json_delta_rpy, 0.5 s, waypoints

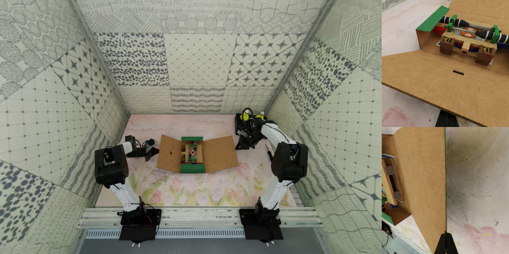R 354 -243 102, -1 52 -86, 0 -86 -52, 2. L 347 252 75, 29 -86 -42, -94 -33 1, 0. Camera -94 53 859, 63 0 -77, 0 -100 0

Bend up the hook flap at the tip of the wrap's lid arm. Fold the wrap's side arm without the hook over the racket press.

{"right": {"position": {"x": 0.6, "y": 8.3, "z": 6.4}, "rotation": {"roll": -34.7, "pitch": 0.0, "yaw": 0.1}, "grip": 0.00}, "left": {"position": {"x": 2.8, "y": -84.5, "z": 64.3}, "rotation": {"roll": 4.3, "pitch": 2.1, "yaw": 0.9}}}
